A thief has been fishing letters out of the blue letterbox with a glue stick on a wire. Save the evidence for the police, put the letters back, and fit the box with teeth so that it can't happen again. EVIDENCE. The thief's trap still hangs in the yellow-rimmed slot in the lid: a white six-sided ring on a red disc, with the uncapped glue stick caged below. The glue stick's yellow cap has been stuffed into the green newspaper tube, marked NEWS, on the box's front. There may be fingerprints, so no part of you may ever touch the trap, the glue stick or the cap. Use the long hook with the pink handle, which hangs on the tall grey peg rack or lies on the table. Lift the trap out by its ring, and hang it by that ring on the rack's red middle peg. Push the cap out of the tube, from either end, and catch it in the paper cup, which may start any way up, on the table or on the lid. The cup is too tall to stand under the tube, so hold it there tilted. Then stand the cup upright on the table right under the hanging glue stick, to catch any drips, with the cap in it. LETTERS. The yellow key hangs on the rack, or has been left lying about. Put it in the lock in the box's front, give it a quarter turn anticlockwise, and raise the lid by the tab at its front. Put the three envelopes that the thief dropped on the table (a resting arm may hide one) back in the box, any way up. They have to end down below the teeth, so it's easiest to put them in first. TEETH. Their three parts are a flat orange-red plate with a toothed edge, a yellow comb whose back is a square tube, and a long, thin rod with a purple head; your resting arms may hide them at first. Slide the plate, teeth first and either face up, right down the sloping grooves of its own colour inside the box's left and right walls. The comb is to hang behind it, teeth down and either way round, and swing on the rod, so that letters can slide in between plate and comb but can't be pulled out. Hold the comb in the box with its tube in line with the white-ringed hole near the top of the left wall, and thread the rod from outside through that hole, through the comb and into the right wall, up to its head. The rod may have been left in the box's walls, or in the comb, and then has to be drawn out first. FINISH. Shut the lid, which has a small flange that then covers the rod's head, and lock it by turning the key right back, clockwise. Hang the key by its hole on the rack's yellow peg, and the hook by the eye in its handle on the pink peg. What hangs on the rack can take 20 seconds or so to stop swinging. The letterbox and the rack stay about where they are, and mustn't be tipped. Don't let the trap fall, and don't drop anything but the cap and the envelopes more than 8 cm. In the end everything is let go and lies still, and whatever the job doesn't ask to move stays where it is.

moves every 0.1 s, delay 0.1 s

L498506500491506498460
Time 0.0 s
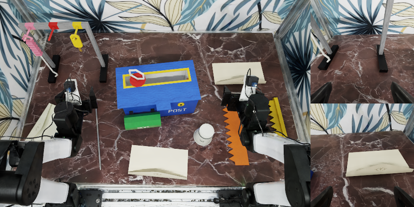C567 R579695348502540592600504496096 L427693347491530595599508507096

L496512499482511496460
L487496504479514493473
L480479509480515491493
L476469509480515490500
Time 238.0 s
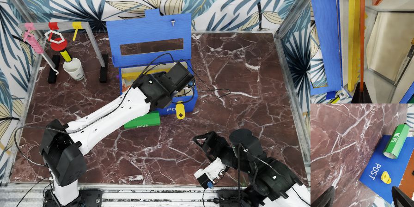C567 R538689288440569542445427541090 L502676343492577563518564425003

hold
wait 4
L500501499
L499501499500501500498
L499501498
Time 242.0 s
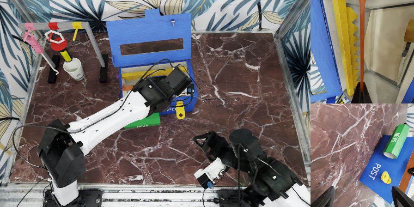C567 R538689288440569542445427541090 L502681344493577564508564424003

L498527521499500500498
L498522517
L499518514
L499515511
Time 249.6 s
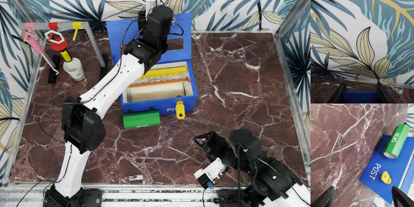C567 R538689288440569542445427541090 L497643398490521597599500510050

L498501500500499500495
L498501500500499500508
hold
hold
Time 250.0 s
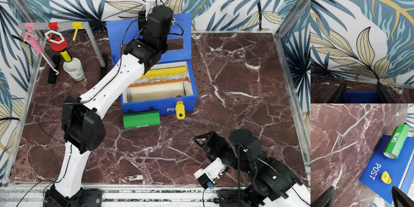C567 R538689288440569542445427541090 L497643398490521597599500510050

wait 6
L499498488497498501500
L500496476493498501500
L499490464491497501500
L501485452489498501500
L502485444488499501500
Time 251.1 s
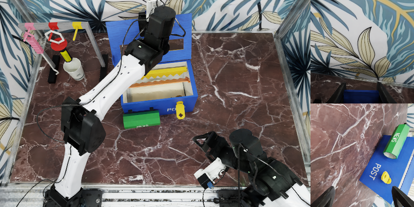C567 R538689288440569542445427541090 L498641393488523596599499513050

L502487442488500501500
L502492442489500500500
L502495443489501500500
L502500443489501499500
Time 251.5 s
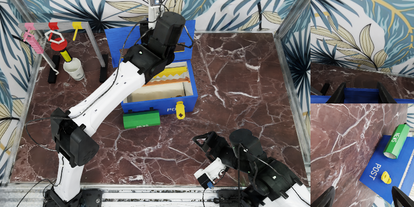C567 R538689288440569542445427541090 L500637379487529595599500514050

L502503444489501499500
L502507445489501499500
L502510445489501498500
L503514446489502498500
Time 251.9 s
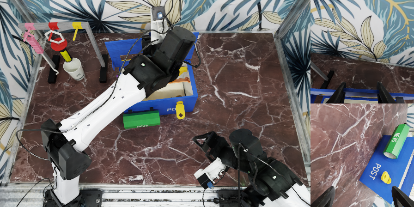C567 R538689288441569542445427541090 L501637364486536592599499515050

L503517446489503498500
L503521449489504498500
L504524450488504499500
L504528453488504499500
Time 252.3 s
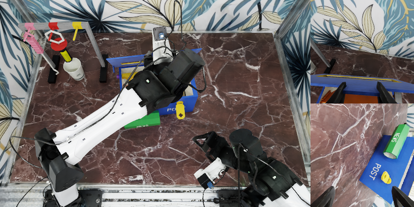C567 R538689288441569542445427541090 L503642350486541590599497517050

L504531454488505499500
L505536456487506499500
L506539458487506499500
L506541464487505498500
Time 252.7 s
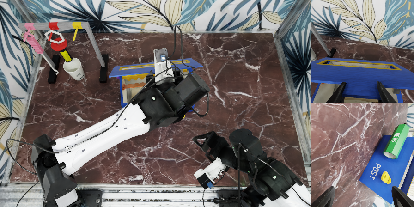C567 R538689288441569542445427541090 L504651339487546588599497516050

L507544466486505498500
L507546471486505497500
L508548474486506496500
L508550479486506496500
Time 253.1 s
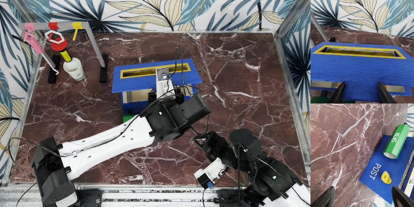C567 R538689288441569542445427541090 L505663330488552585599498516051

L508548483487505496500
L505544487488504498500
L501543490489503500500
L500534492490503501500
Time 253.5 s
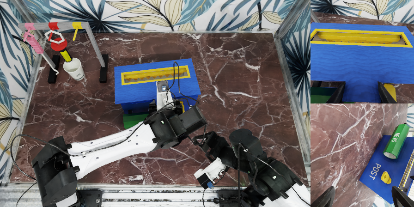C567 R538689288441569542445427541090 L506677327490558581599498514051

L501522493492503501500
L502512493493503500500
L502509492493503500500
L501509493493503500514
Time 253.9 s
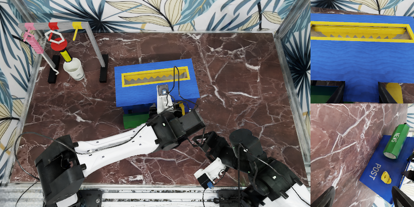C567 R538689288441569542445427541090 L506682326490560580599499513050

L501509493493503500511
L500507494494502501506
L500504495496502501500
L499501497
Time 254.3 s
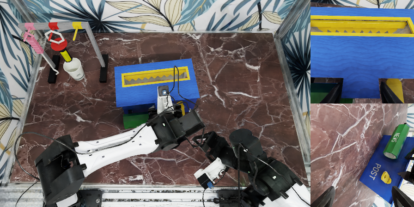C567 R538689288441569542445427541090 L506684324492564576599499511062

hold
L499498500
L499497501
L500497501
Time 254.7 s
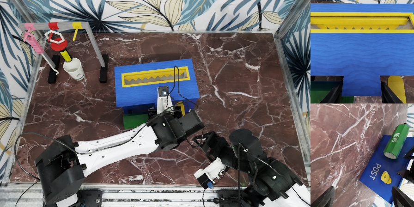C567 R538689288441569542445427541090 L506685324492565575599500510062

L500497501
L500497501
L500497501
L500497501
L500497501
L500497501
L500497501
L500497501
L500497501
L500498501
L500498501
L500498501
L500498500
L500498501
L500498501
L500498501
L500498500
L500498500
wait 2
L500499500500500500512
L500499500500500500512
L500499500500500500507
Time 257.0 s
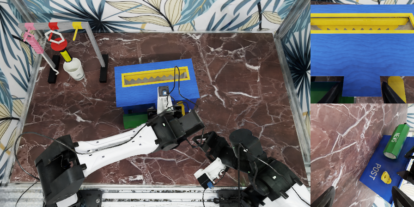C567 R538689288441569542445427541090 L506684324492565576599500511069

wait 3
L498500499
L496501498499499502500
L492491489498498503500
L489483480497497505500
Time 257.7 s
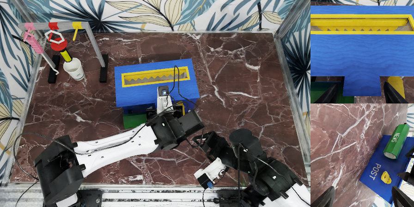C567 R538689288441569542445427541090 L506684324491565576599501511073

R501496507502504501500 L484464471498494503500
R502492514504507502500 L482450463500493501500
R494483536510522508460 L458457466500486499500
R486474556516535515460 L434470473499480499500
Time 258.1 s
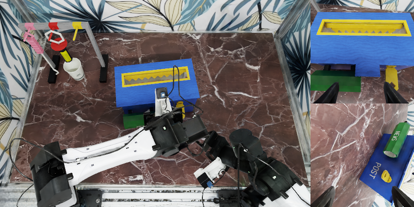C567 R539689290442568545447427543081 L504672316490565575599499514073

R477472565520545520465 L414490482497476501500
R475472568522552524485 L406502488497474503500
R478471563524555527493 L405511491496472504500
R482469556526555530500 L408512492497473504500
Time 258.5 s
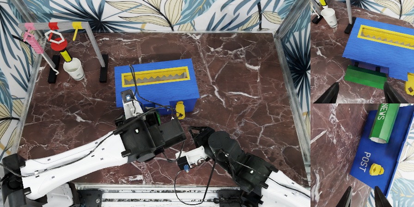C567 R529689303456558569467418547037 L480665311477566572593495535073

R490468542529554533500 L410513491497473504500
R494465531532552536500 L410512490497473504500
R500469515533548538500 L413511489498472504500
R505474502533545538500 L416512488498472505500
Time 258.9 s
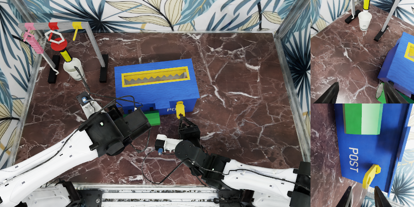C567 R523693313486537592497407536037 L451667310457566561579495561073

R505485493527534531500 L430511488497476505500
R502494489521525523500 L443510488497480505500
R503491493514517517500 L467508491497489504500
R503488497510512514500 L484507494496495504500
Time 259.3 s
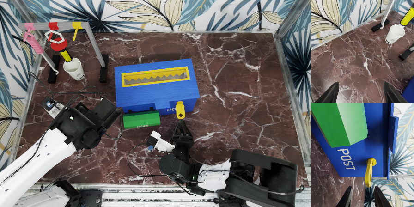C567 R522695311507514599518403513037 L429669308441565548560495580073

R504485500507509512500 L495506497496499503500
R502489500505506509500 L496505498496499503500
R502493500503504506500 L496505498496499503500
R501494500503504505500 L496505498496499503500
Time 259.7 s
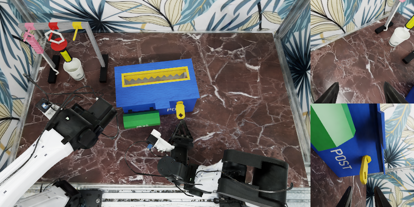C567 R523692311512510599526404506037 L427669307440565547558495581073

R500496500502503504500 L497505498496500503500
R499497500501502503500 L497505498496500503500
L498503498497500503500
L498502498
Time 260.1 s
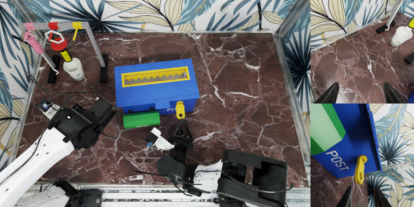C567 R523691312515508599531405503037 L427670307439565545558497582073

R501502499 L499501498
hold
hold
hold
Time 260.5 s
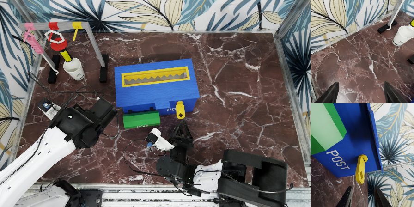C567 R523691311515508599531405503037 L426671307438564544558500582073

hold
hold
hold
hold
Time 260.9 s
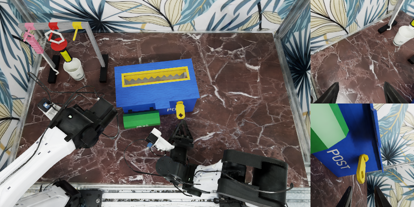C567 R523692311515508599529404504037 L426671307437564544558500582073

R497496514501497502500
R494494527502495503500
R497499532501496502500
R503505531500499499500
R499504519
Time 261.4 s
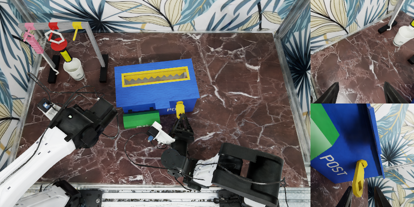C567 R524691318515508599531405503037 L426671307437564544557500582073

R495502510
R494502504500497499500
R495502503
R496503503
